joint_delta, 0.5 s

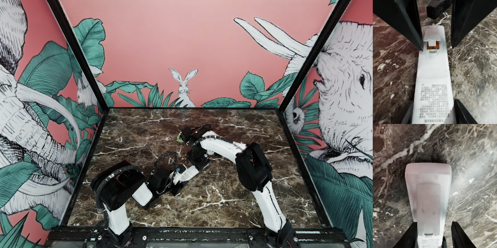R joints 43 130 105 -67 -2 93, 308 -5 44, -5 1 -100, -76 -65 3, 41. L joints -38 102 15 55 9 9, 258 65 15, 54 -65 -53, -77 -64 -2, 48. Camera -121 44 903, 63 1 -77, 1 -100 0

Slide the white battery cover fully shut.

R490488524481519503501 L501507497497495490456
